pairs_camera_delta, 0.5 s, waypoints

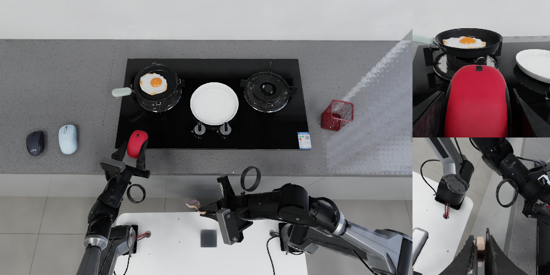R -3 182 635, -83 21 51, -26 -97 -1, 5. L -229 34 825, 27 -83 49, 96 26 -9, 55. Camera 893, -1 -36 -93

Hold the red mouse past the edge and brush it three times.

R: position x=+0 y=+0 z=+0 grip=-5 | L: position x=-133 y=-6 z=+5 rotation rx=-0.4 ry=-11.9 rz=-23.8 grip=-41
